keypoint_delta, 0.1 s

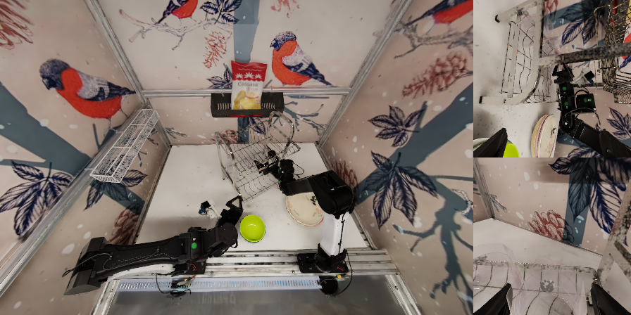R 142 669 546, -56 11 82, 83 0 56, 77. L -13 590 233, 35 32 88, 32 -92 21, 90. Camera 797, -1 77 64, 100 1 0

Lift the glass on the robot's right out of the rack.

R497510501496507494503511500 L500500500502496501498504499
